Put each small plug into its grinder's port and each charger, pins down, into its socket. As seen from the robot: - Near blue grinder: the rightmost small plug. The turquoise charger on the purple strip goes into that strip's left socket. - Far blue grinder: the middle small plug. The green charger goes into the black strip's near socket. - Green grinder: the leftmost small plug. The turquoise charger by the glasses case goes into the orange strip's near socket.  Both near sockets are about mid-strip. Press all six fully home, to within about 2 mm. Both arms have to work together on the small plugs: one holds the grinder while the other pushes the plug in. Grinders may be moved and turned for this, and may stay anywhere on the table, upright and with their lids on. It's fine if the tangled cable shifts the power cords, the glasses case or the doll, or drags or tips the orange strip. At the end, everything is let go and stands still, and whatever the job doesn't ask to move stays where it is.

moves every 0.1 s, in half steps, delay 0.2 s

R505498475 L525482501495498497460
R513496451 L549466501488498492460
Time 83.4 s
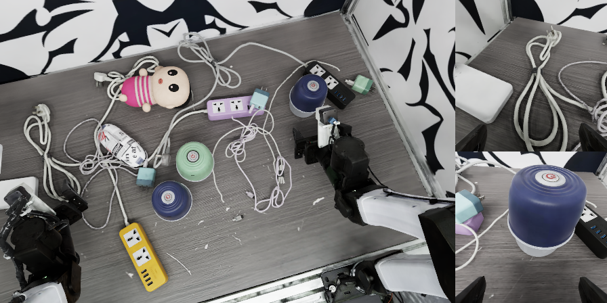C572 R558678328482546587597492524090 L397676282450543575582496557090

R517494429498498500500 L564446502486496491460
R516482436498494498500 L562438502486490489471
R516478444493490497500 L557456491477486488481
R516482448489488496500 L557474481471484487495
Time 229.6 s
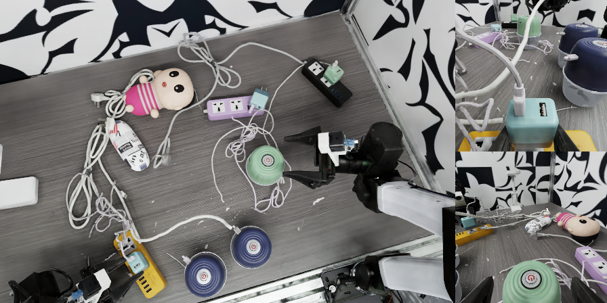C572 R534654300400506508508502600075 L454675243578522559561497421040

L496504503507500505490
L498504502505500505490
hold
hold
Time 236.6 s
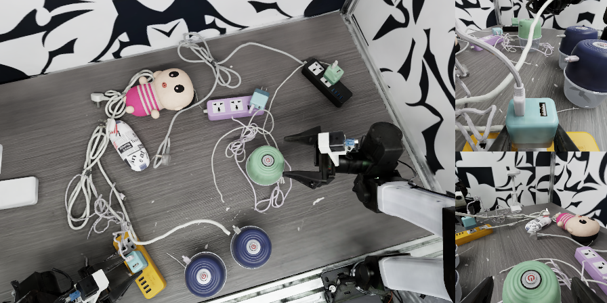C572 R534654300400506508508502600075 L454674244578520559561498421040

hold
L498508500
L498514498
L498516498
L498514498
L498510500
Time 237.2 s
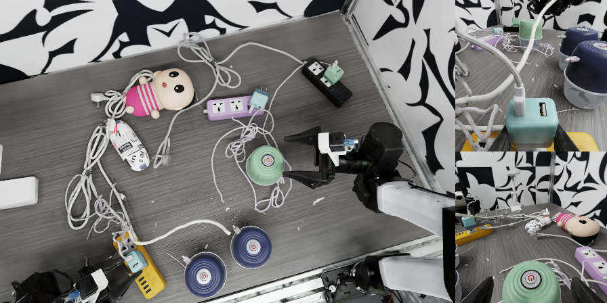C572 R534654300400506508508502600075 L454674244578519559561496421040

L498508500505502505490
L498506500
L498506500
L498504500
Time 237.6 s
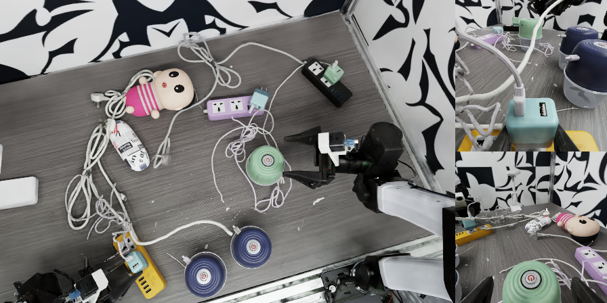C572 R534654300400506508508502600075 L454675243578519559561496421040

L500504500
hold
hold
hold
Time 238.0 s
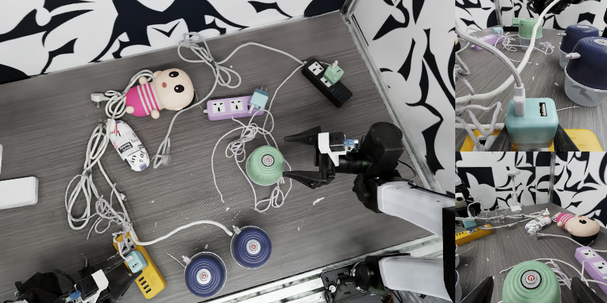C572 R534654300400506508508502600075 L453675244578519560561498421040

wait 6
L502502498500500500490
L502502498
L502502498
hold
hold
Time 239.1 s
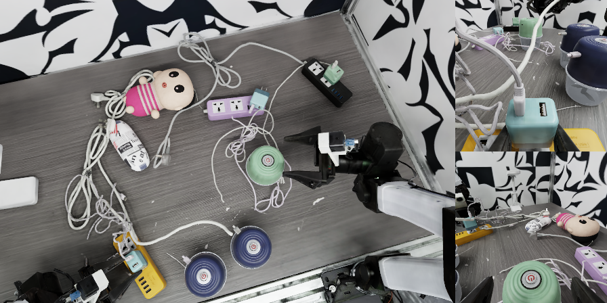C572 R534654300400506508508502600075 L453676244578519560561499421040

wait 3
L500502500
L500504500500500498490
L500508500
L500512500
L498514502
L498516502
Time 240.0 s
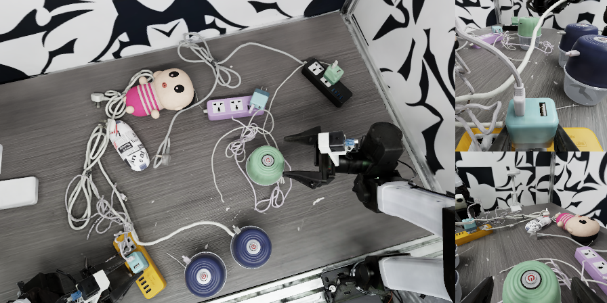C572 R534654300400506508508502600075 L454677243578519559561497421040

L496510503
L498512500501502504490
L499516496498504509490
L501522494496506511490
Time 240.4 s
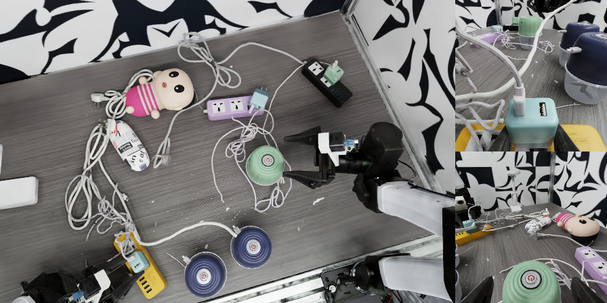C572 R534654300400506508508502600075 L454678243578518560561497421040

L501524494496506513490
L501522494494506511490
L501522494494506511490
L501522494494506511490
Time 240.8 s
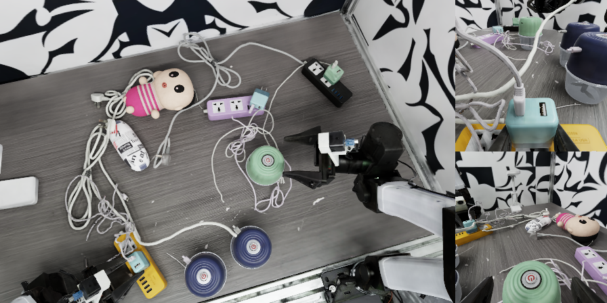C572 R534654300400506508508502600075 L454678243578517560561497421040

L501522494494506511490
L501522494494506511490
L501520494494506511490
L501520494494506511490
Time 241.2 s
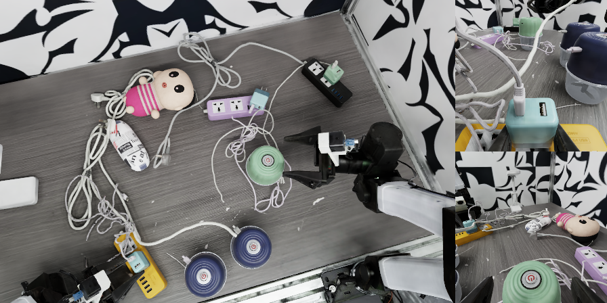C572 R534654300400506508508502600075 L454678243578517560561497421040

L499520494496506511490
L499520494496506511490
L501518494496506511490
L501518494496506511490
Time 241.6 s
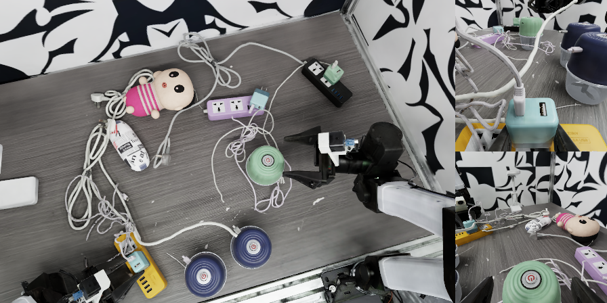C572 R534654300400506508508502600075 L454679243578517560562497421040

L501518494494506511490
L499518494494506511490
L501518494496506511490
L501518494496506511490
L501518494496506511490
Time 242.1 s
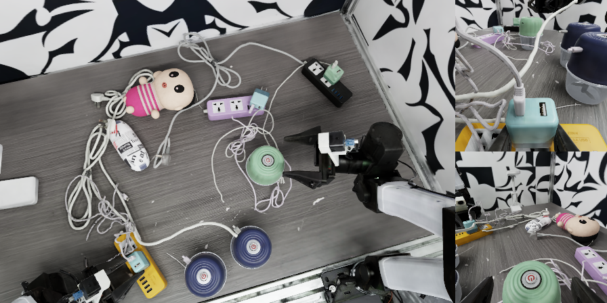C572 R534654300400506508508502600075 L454679243578517560562497421040

L502524491492506514490
L506530489491508516490
L504542481486512521490
L506548476482512522490
L504548477481512520490
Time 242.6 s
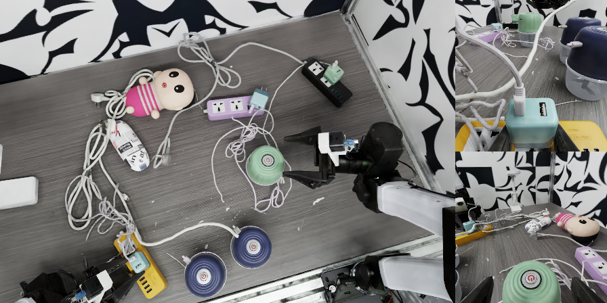C572 R534654300400506508508502600075 L454680243578519560561499421040

L504548477481512520490
L506546476481512520490
L504546477479512520490
L506546476479512520490
L502522489489506508490
L498498502498500498490
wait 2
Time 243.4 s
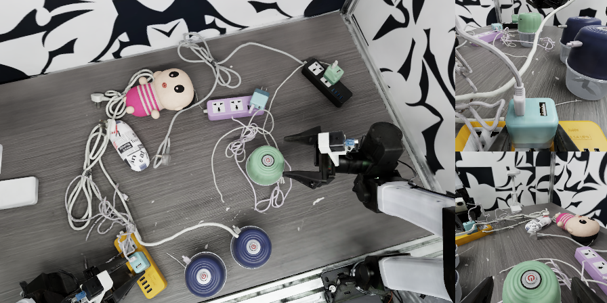C572 R534654300400506508508502600075 L454680243578519560561499421040

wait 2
L496496499496498501517
L493490497494498503517
L481486487486492513516
L470472483482484512500
L463462477476480513500
L467458468469482510500
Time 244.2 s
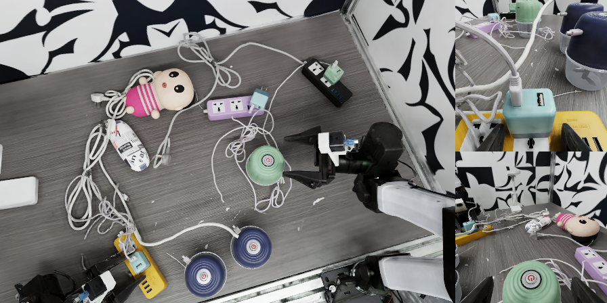C572 R534654300400506508508502600075 L453681242577527558560501420055

L478450470470488504500
L487444474473492497500
L497436486476490492500
L501430496478486492500
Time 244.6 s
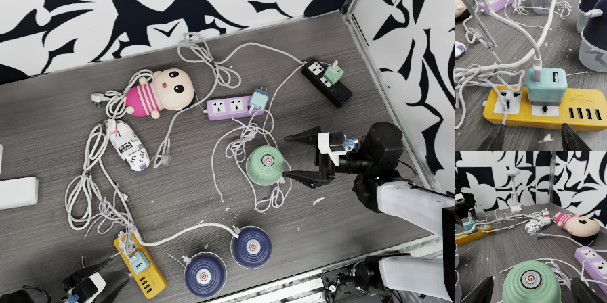C572 R534654300400506508508502600075 L443678239563548562568506427056

L503426504475478495500
L502426508469472496500
L502428510463468497500
L500432508459464500500
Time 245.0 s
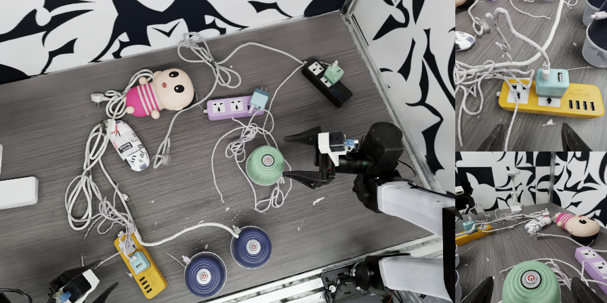C572 R534654300400506508508502600075 L440672238555558560570507429056

L496434509459460500500
L493438507460458502500
L491440506460458506500
L489442506461458510500
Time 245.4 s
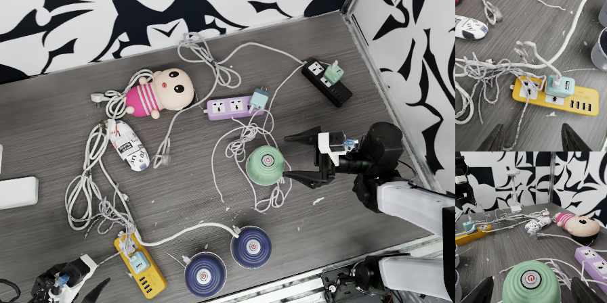C572 R534654300400506508508502600075 L438662240541573555576506436056

L486450513461458512500
L486462521461458510500
L483480540461456508500
L482494554461456508500
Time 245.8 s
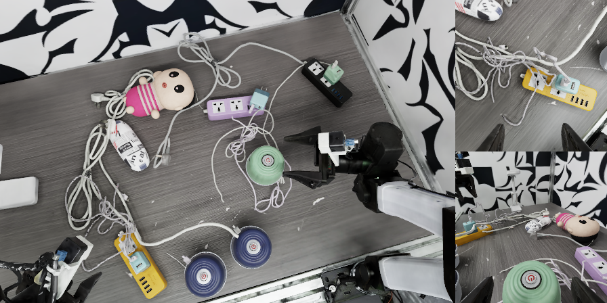C572 R534654300400506508508502600075 L436653243523587543586503448056

L483504569465456507500
L482506577469458506500
L490500563480466502500
L492496565486468501500
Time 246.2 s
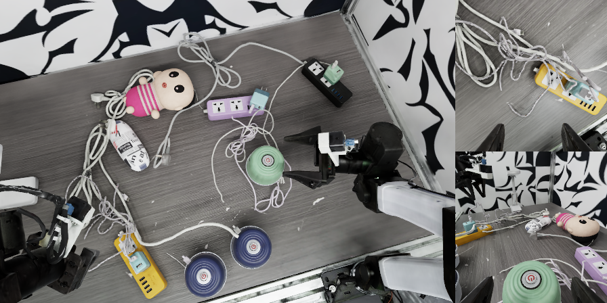C572 R534654300400506508508502600075 L432655252509597523593500463056

L498496562485472499500
L500500561484474499500
L505498538489480496500
L509496525489482494500
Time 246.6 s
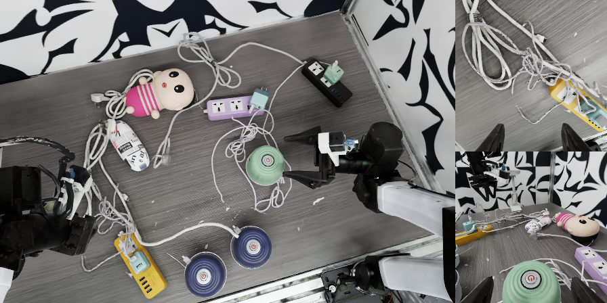C572 R534654300400506508508502600075 L429657262502599514597502476056

L510492520491486494500
L512494528491486494500
L512498522490488492500
L513496516490490492500
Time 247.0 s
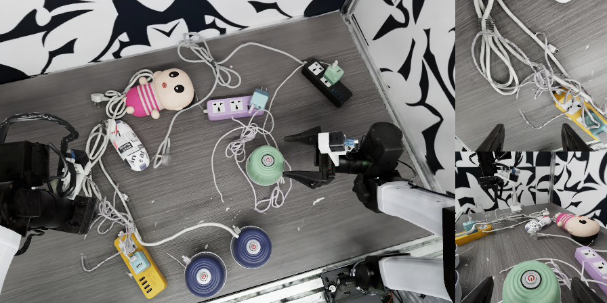C572 R534654300400506508508502600075 L427658269498600507599503484056

L515494513492490491500
L515494513492492491500
L516494511492492491500
L516494509492492491500
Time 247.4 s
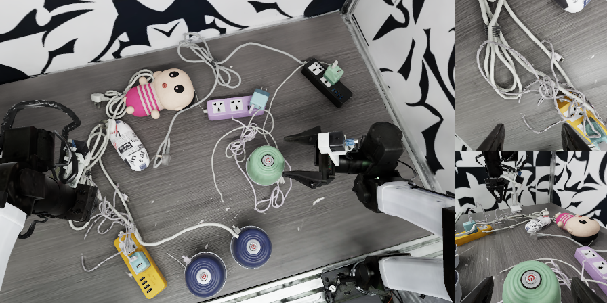C572 R534654300400506508508502600075 L426659273496600503599504489056

L517494503494494491500
L518492499496496491500
L520492496496496491500
L520490496496498491500
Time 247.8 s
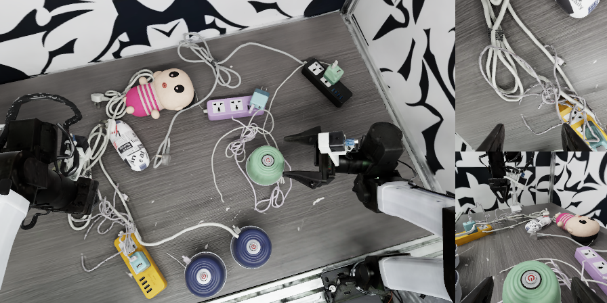C572 R534654300400506508508502600075 L426660275496600501599504491056

L520490498498498490500
L518494499498498490500
L514498497498498492500
L510500498499500494500
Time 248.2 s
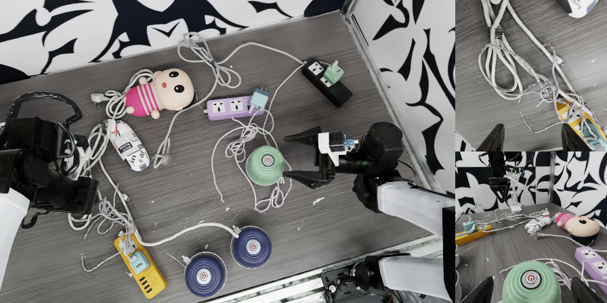C572 R534654300400506508508502600075 L426659275496600500600504491056

L506500501
hold
hold
hold
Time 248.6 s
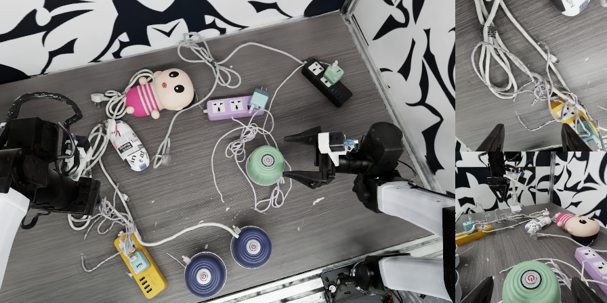C572 R534654300400506508508502600075 L428659274499600499600501492056

hold
hold
R482524501500496500514 L510518522510506500466
R464546501500492500514 L521538545520510498466
R458558502500492500508 L524546552524512497482
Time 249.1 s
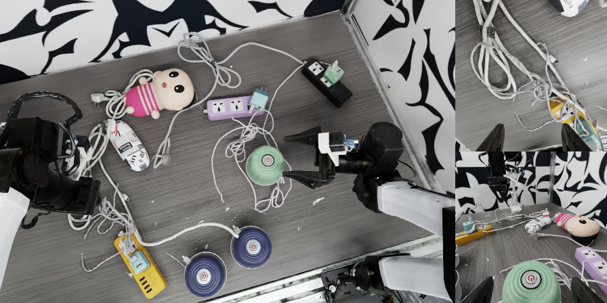C572 R534654300400506508508502600075 L428659274500600499600500492056

R460560504 L526558558528514497500
R465552509506500501500 L524562569532516496500
R475536509506502501500 L517550558526514497500
R485518507 L514550550524512497500
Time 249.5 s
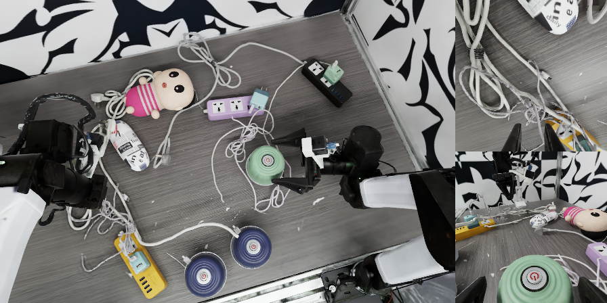C572 R528662299400506503503504600088 L432664279501600506599500488023

R493500507506502501500 L510550543522510498500
R495500505 L508542529516508499500
R496504503 L504542522512506500500
R496504503 L501538518512504500500
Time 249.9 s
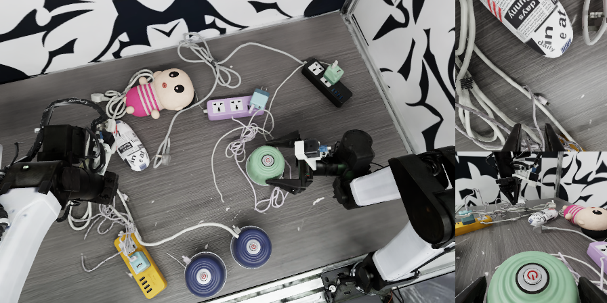C572 R526666299400506503503501600088 L434674285503599515598500482023

R496504503 L500536510508504500500
R496504503 L499536506506504501500
R498504502 L500530508506502501500
R498504502 L499530504506502501500
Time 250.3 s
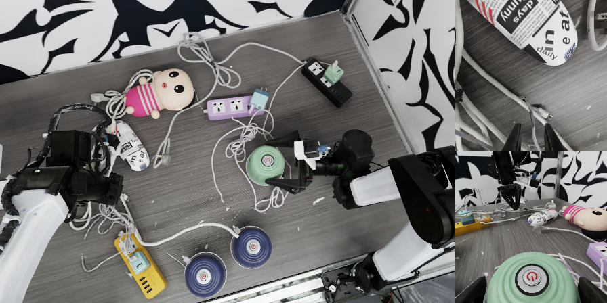C572 R525666300400506503503501600088 L435679286504598518598500481023

L499524504
L498524500
L498524498
L497526496
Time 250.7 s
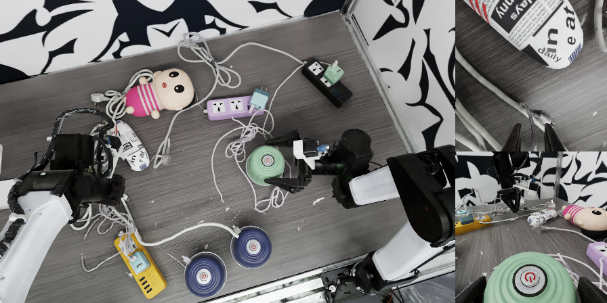C572 R525667300400506503503501600088 L435682287504598519598500481023

L497520496
L498514500
L498510502
L498510500
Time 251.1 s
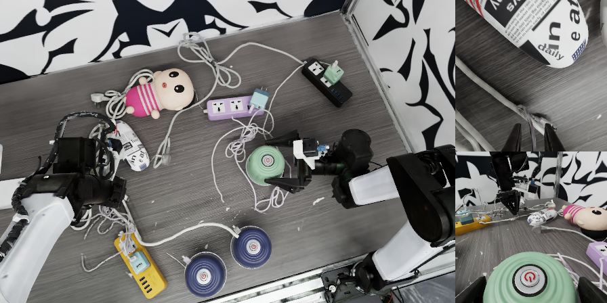C572 R525667300400506503504501600088 L435684286504598519598500481023

L498510500
L498510498
L498508498
L498504500
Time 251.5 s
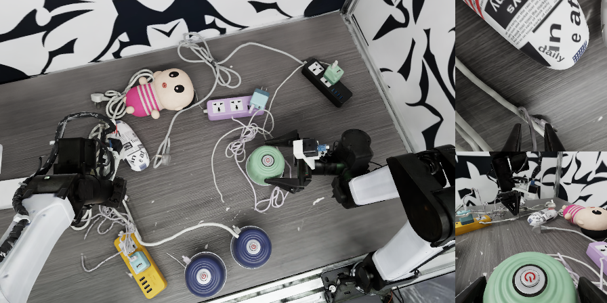C572 R525667300400506503503501600088 L435684286503598520598500481023

hold
hold
hold
hold
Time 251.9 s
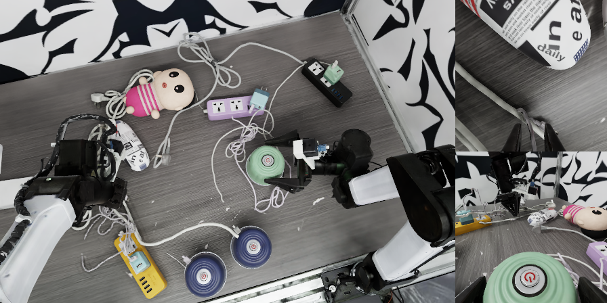C572 R525667300400506503503501600088 L435685286503598521598501480023

hold
R502502500500500500460 L500500500498500500478
R502502500500500500460 L500500500498500500478
R500500500500500500460 L500500500500500500492
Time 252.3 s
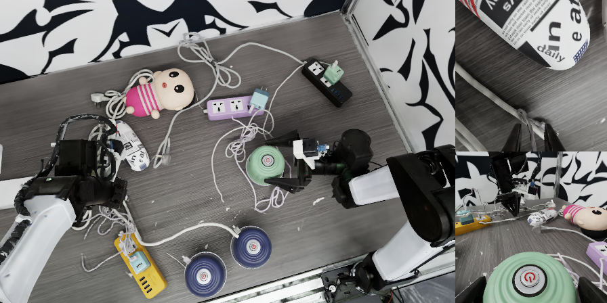C572 R525667300400506503503501600084 L435685286504598521598501480015

R500502500500500500460 L496500499
R500502500500500500460 L496500499
L496500499
hold
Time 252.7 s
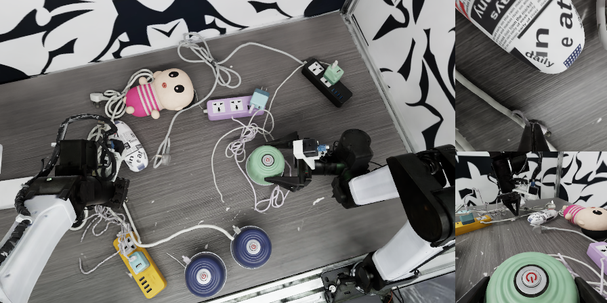C572 R525667300400506503503501600080 L436685286505598521598499479002

hold
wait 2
R492472500 L505492505498498502499
R483444497502502500490 L514484509
R481436496 L514482511498496500499
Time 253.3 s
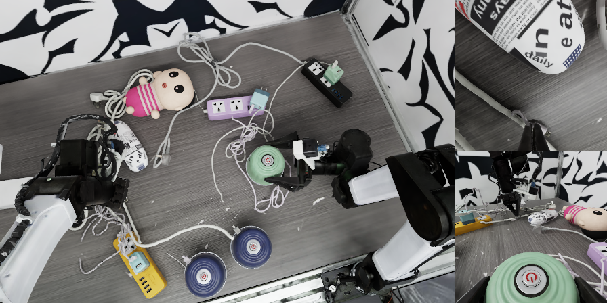C572 R525667300400506503503501600080 L436685286505598521598500479002

R458434492515500501490 L515472515500488498499
R439442491523500502490 L516466519502482498499
R440452493523498502490 L516466519501482496499
R435452498529500504490 L514466518501480496499
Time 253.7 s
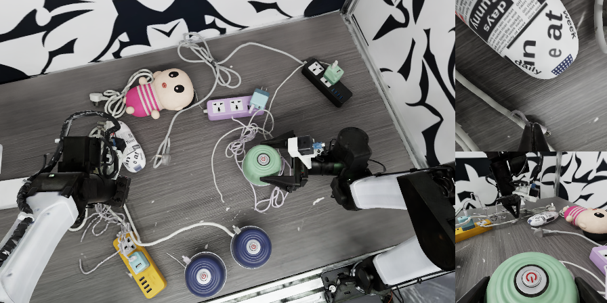C572 R521663298400509504504504600080 L436683287502598520598502481002

R429448504538504507490 L509466515501476496499
R419448503542504508490 L509466513501476496499
R410450499545502510490 L511464514499474496499
R411454505545504510490 L511462514497472496499
